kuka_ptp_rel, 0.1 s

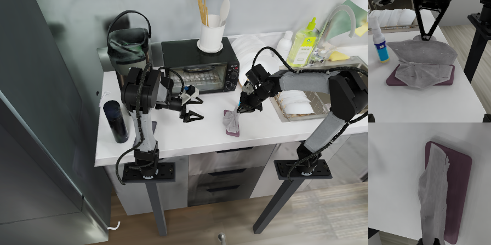R joints 36 86 54 -34 -14 42, 249 -82 100, 17 43 -89, -2 -90 -44, 8. L joints -12 96 38 -2 72 58, 251 92 112, -5 -96 -26, -100 5 1, 93. Camera -481 180 902, 64 -1 -77, -2 -100 0

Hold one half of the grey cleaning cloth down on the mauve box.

R: PTP_REL {A1 1.34, A2 1.86, A3 2.55, A4 -3.08, A5 3.15, A6 0.33}
R: GRIP(4.0)
L: GRIP(93.2)
